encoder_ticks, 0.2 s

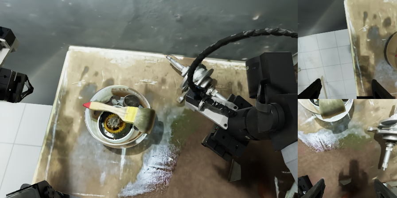R joints 16 80 74 -73 -14 -53, 250 -119 191, 11 29 -95, 94 -35 0, 79. L joints 34 79 72 -69 10 34, 247 360 188, 29 -1 -96, -3 -100 0, 79. Camera 93 -5 700, 35 8 -93, 22 -97 0
2225,2963,2887,1221,1884,1447,79,2431,2948,2868,1263,2159,2438,79

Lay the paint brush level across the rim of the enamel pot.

2225,2964,2886,1218,1886,1446,80,2431,2948,2868,1263,2159,2438,80
